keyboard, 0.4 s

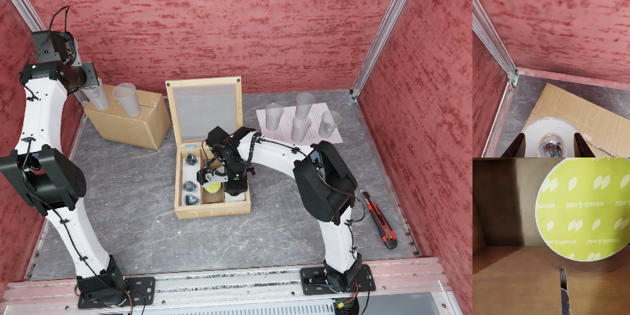R -14 777 396, -8 100 -2, -8 1 100, 42. L -461 547 660, -16 64 75, 98 0 22, 41. Camera 821, -1 83 55, 100 1 0

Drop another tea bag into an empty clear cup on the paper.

R> d1 r3 s1 l1 x42 L> d5 r23 s12 e1
